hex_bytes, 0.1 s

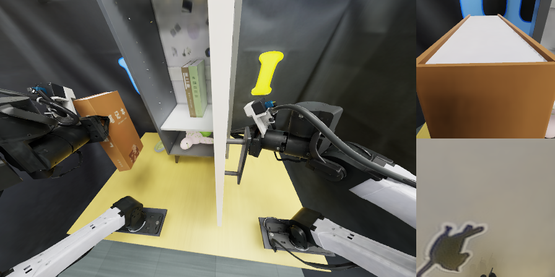R 70 250 291, -82 19 55, 56 1 83, 0. L -357 183 308, -18 19 96, 98 0 19, 41. Camera 707, -4 67 74, 100 6 0

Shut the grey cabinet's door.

8097D58617E97EE811FFF800800800800800800AD7
